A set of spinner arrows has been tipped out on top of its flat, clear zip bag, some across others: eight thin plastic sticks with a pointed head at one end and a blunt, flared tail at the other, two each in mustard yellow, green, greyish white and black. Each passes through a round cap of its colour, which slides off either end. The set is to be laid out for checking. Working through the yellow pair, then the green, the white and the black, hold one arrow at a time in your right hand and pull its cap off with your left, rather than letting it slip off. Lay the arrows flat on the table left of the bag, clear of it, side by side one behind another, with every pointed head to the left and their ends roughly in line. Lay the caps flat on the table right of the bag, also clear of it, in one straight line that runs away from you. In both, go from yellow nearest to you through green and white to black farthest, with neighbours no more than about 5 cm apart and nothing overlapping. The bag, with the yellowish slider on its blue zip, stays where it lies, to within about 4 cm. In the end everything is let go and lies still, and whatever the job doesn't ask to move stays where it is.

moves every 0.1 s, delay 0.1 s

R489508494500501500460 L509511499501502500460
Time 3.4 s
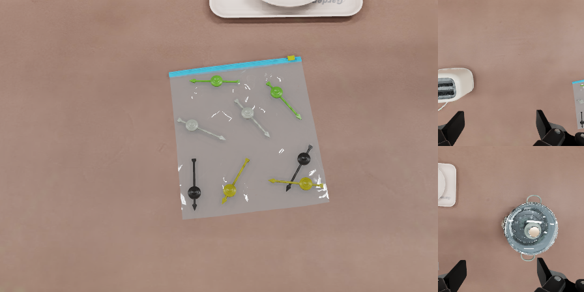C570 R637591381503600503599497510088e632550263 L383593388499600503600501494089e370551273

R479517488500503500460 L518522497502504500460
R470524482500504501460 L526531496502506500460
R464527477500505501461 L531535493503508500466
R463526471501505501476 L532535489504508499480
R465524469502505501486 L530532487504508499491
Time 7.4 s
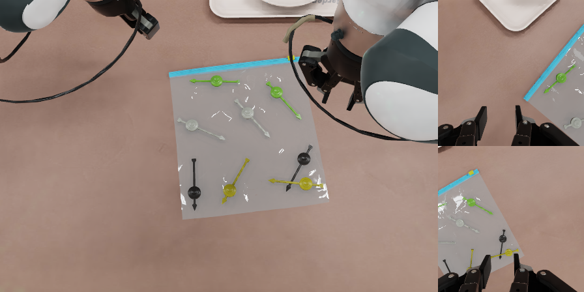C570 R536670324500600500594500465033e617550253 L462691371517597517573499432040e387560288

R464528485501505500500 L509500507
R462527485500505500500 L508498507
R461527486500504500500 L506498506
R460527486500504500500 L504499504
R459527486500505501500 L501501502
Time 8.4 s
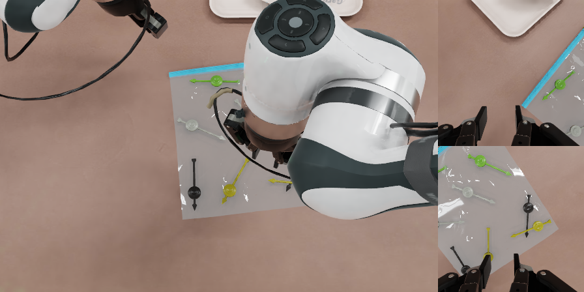C570 R512690310500600499589499455033e605558271 L464691373518597519574500432040e389561290

R475516496501503500500
R481510499
R484508500
R486506500501502501500
R487506501
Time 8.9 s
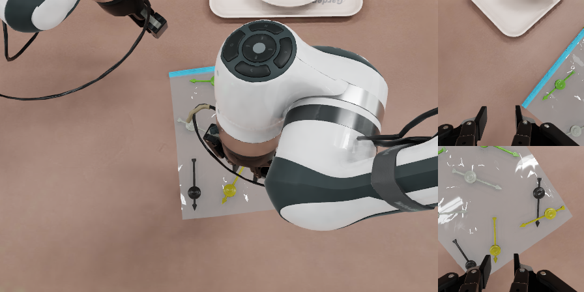C570 R506694307501600498588499453033e600562276 L464691373518597519574500432040e389561290

R488506501
R488506501
R488506500502501500500
R488506500
R490504501
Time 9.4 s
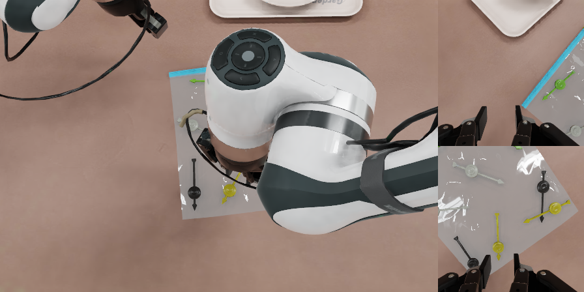C570 R503696306501600499588499452033e598563277 L464691373518597519574500432040e389561290

R492503503
R495501504
R496500505
R496500504
R496500504
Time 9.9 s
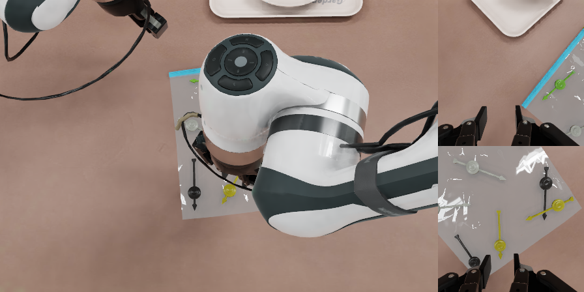C570 R502697306501600499587499451033e597564277 L464691373518597519574500432040e389561290

R497500503
R497501502
hold
hold
hold
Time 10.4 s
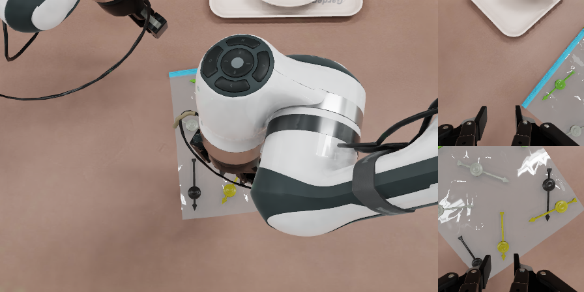C570 R501697307501600500587499451033e596565278 L464691373518597519574500432040e389561290

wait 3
R501502501
R502504503
R502507504
R502508505
R501509505
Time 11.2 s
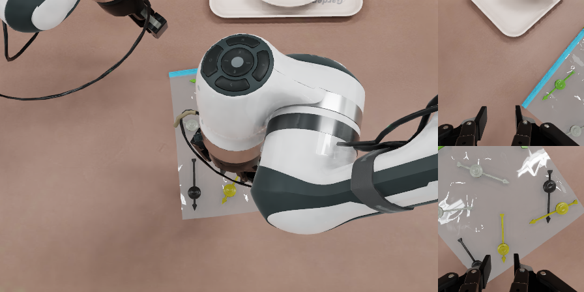C570 R502698308501600500587499451033e596565279 L464691373518597519574500432040e389561290

R501510505
R501509505
R500509505
R500507504
R499507504
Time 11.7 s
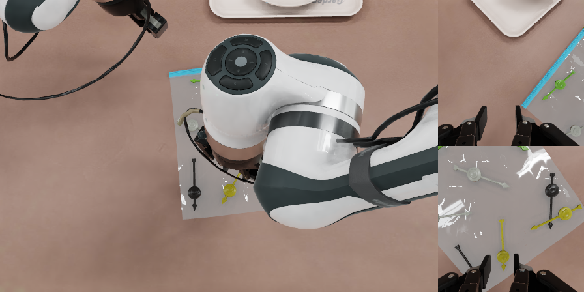C570 R503701310501600500587499451033e595567280 L464691373518597519574500432040e389561290

R500507504
R500508505
R500509505
R500509505
R500509505
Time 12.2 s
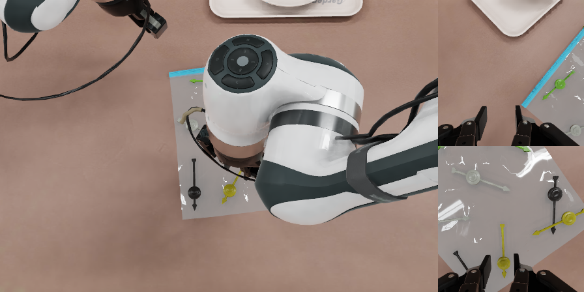C570 R503704312501600500587499451033e594568282 L464691373517597519574500432040e389561290

R500509505
R500507505
R499508504
R499508503
R499509503
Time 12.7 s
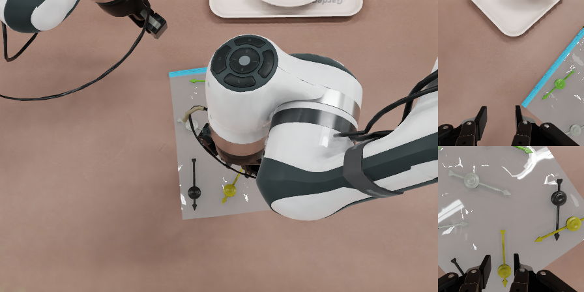C570 R504707313501600500587499451033e593570283 L464691373517597519574500432040e389561290

R500510502
R500509502
R499510501
R499509501
R499510500
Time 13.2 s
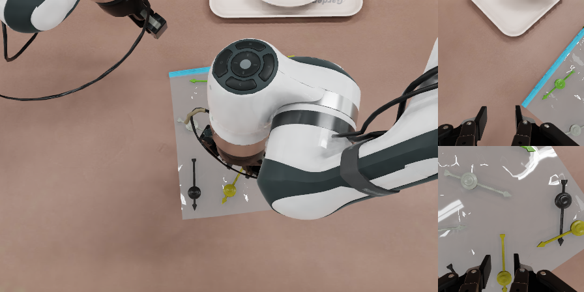C570 R504711314501600500587499451033e592571285 L464691373517597519574500432040e389561290

R499507500
R499507499
R499507499
R499506500
R500506500
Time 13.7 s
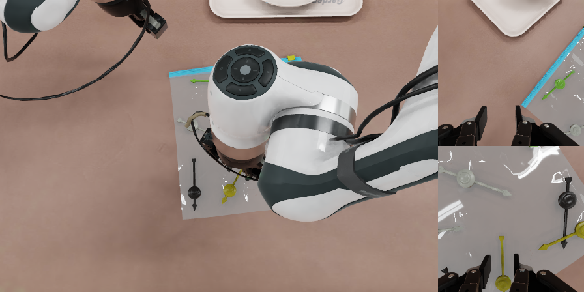C570 R504713314501600500587499451033e591573286 L464691373517597519574500432040e389561290

R500506500
R499506500
R499505500
R499505500
R499505500
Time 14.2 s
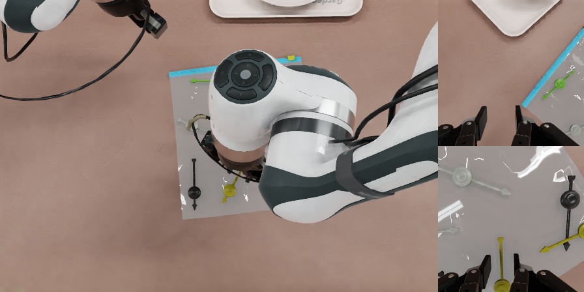C570 R504716314501600500587499451033e590574286 L464691373517597519574500432040e389561290

R499505500
R499505500
R499505500
R499507500
R500508500
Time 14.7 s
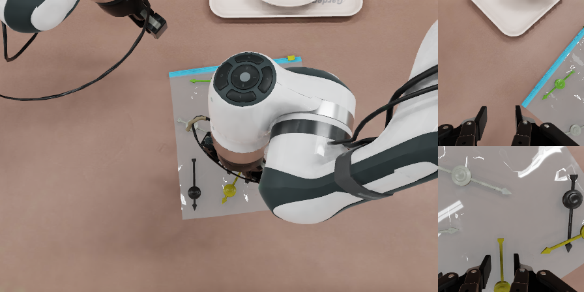C570 R504716314501600500587499451033e590574286 L464691373517597519574500432040e389561290

R500508500
R500500500
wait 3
R500500500500500500467
R500500500500500500467
R500500500500500500468
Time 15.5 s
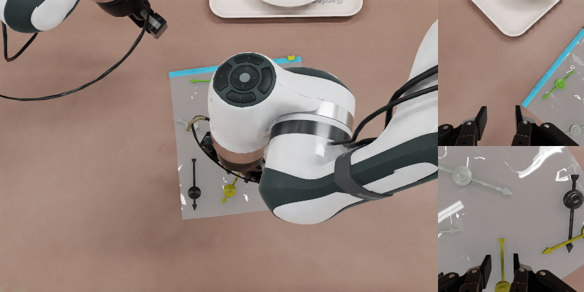C570 R503716314501600501587500451017e590574286 L464691373517597519574500432040e389561290

R501501499500500500483
hold
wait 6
R501486499 L510501490502500499500
R501472499 L519502479503501498500
R508466499500501500498 L527504468504501497500
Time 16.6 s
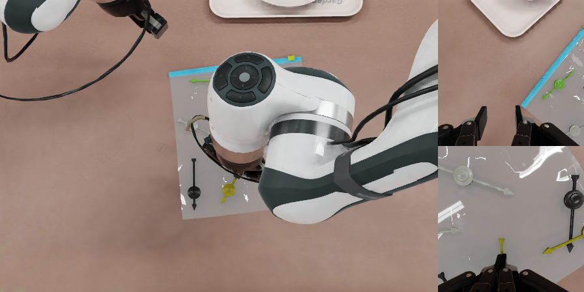C570 R503716314500600501587500451002e590573286 L466691372519596520573500432040e389561289

R515462499500503500498 L530504461504502497500
R530465498499505499498 L531503459504502498500
R543471496499506498498 L529502460504502498500
R553478495499507498498 L527501463504501498500
R557483494499507499498 L525501465505501498500
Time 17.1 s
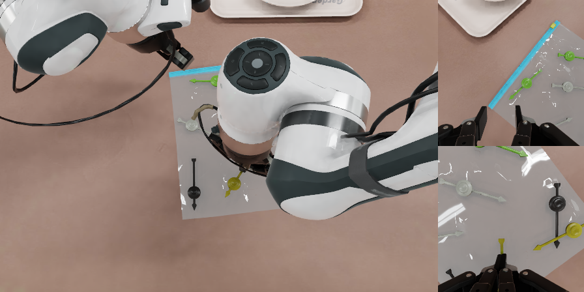C570 R509709315501600501584500446002e595568283 L479693357524595522571498430040e393561286

R557485493500507500498 L525501466505501498500
R557486493500507501498 L525502466505501497500
R557486493500507501498 L526502465505501497500
R556485494500507501498 L526502465505501497500
R556485495501507500498 L527502465505501498500
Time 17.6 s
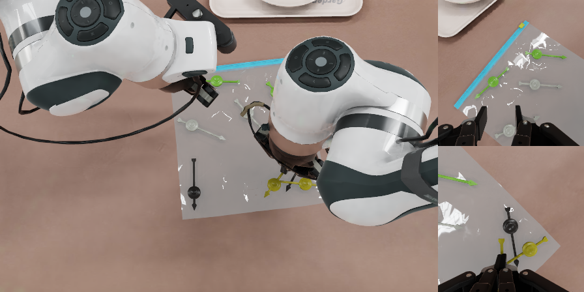C570 R527709313501600499578499438002e603561277 L489694343528592526570499428040e398560281

R555485495501507500498 L528501466504502497500
R555486495501507501498 L528502466504502497500
R554486495501506501498 L528503467504502497500
R555487496502506501498 L528505468505501497500
R555487497502506500498 L529506468505501497500
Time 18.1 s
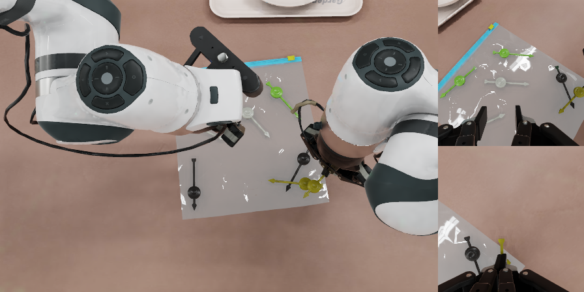C570 R545708312501600498572498430002e610556270 L500694328533590530568499427040e405561273

R554488497502507500498 L531508468505502497500
R554489498502507500498 L534509469504502497500
R553492498502506501498 L536510471505502497500
R552496499503506501498 L538510474505502497500
R549498500503506500498 L540510475506503497500
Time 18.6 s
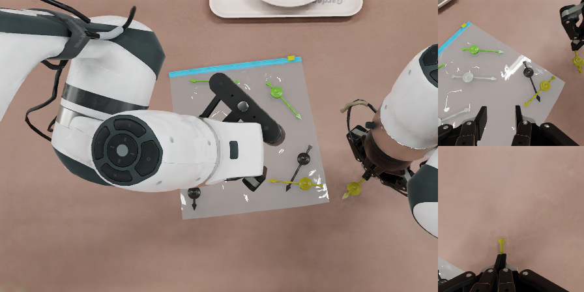C570 R562709310500600497565498424002e614553264 L509695313538587532567498426040e411562263

R546499500503506500498 L541510475506503497500
R532496501502503500498 L542509475507503497500
R521493502 L542508475507503497500
R512491503 L543508475507503497500
R507490503 L543507474508503496500
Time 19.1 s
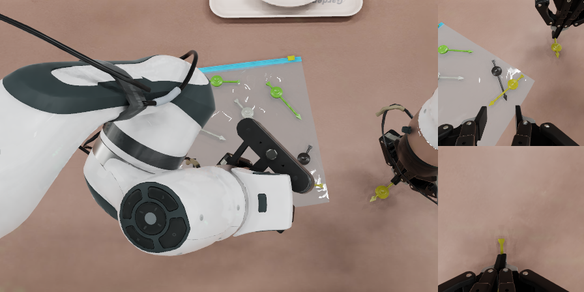C570 R571711309500600497561498421002e617552262 L520697299542585533565497424040e419566253

R507490503 L543507476508503496500
R507490503 L544507477508503496500
R507490503 L548510488508504496500
R505492502 L550513499508504496500
R503495500 L540512508507503497500
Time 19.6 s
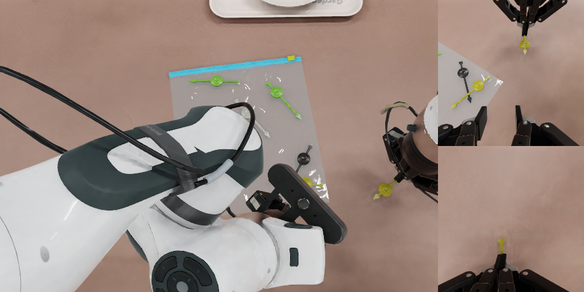C570 R573709310500600499561500421002e617551260 L531700288546581536564498423040e425572243

R501498499 L538513513506502496500
L536512513506502496500
R499502499 L536511513505502496500
R498502500 L533510511505502497500e521528495
R498502500 L531509509505502497500
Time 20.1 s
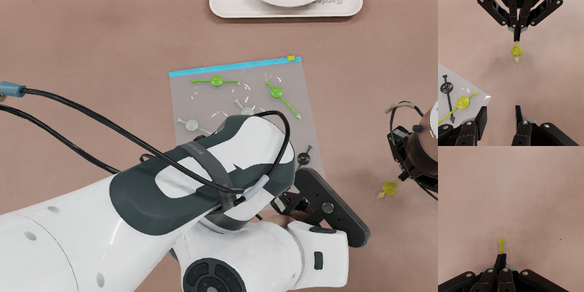C570 R574708310500600501561500421002e618550257 L540703290549579538562499422040e431579241

R498502500 L528508508504502498500
R498502500 L525507507504502498500
R497502501 L523507507503502498500
R497501501 L522507507503501498500
R497501501 L521508506503501498500
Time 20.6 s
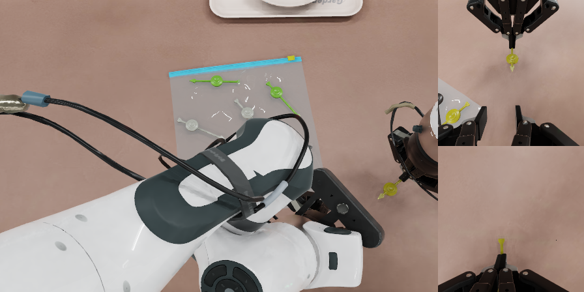C570 R574708310501600500561500421002e618550257 L545705292550577539562500421040e434583241

R497502501 L520508505502501498500
R498502500 L518507504502501499500
R498502500 L516506503
R499503499 L514505504
R499503499 L512504504503501499500
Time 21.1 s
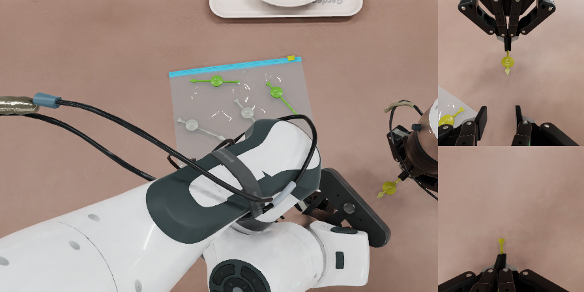C570 R573708310500600500561500421002e618550257 L547706292551577539562499421040e436585241

R499502499 L511504504503501499500
L510504503503501499500
L507503503
L504501502
L502499500
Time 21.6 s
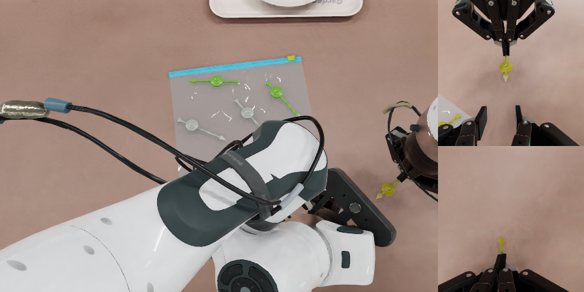C570 R573709310500600499561499421002e618551258 L550707293552576540561500421040e438588241

L500497499
L498497499
L497498499
L497499500
L496500500
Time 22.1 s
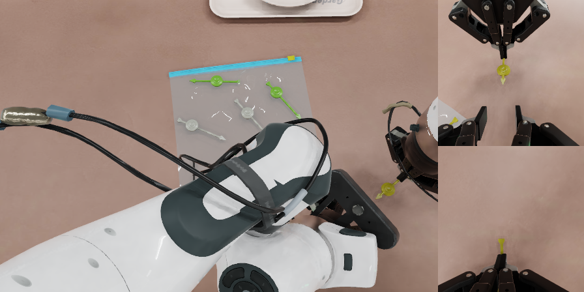C570 R573709310500600499561499421002e618551258 L551707293553575541561500421040e438589240

L496501500
L496501500
L496501500
L496501500
L497500499
L497499499
L498499499
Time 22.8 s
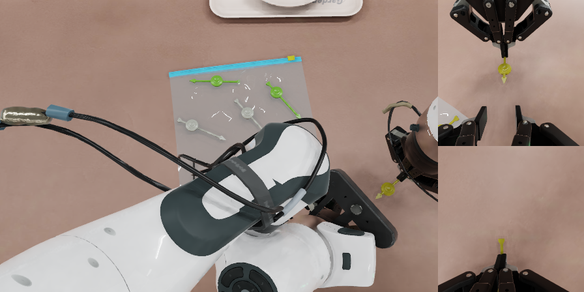C570 R573709310500600499561499421002e618551258 L550707293552575541561500421040e438589241

L499498499
L499498499
L499498500
L499498500
L510499507
L520500515
L529502523
L535502527
L532502524
L530503521
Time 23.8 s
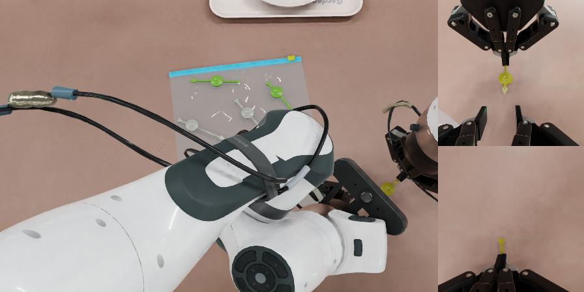C570 R573709310500600499561499421002e618551258 L556707298552576539562498421040e439590248

L528506517
L527509514
L523510511
L521511511
L520511511
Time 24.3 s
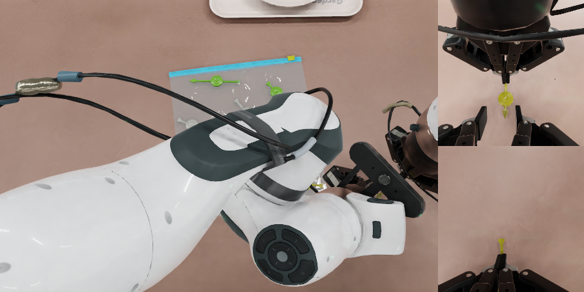C570 R573709310500600499561499421002e618551258 L561706302552575539562498421040e440592254

L520510511
L519509511
L519509511
L519509511
L517509510
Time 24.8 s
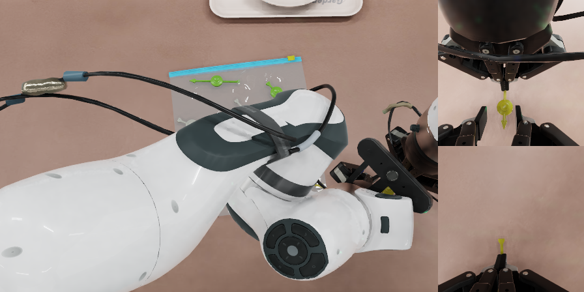C570 R573709310500600499561499421002e618551258 L563706303552575540562499421040e441594256

L515509509
L513509507
L511508506
L511508506
L511508506
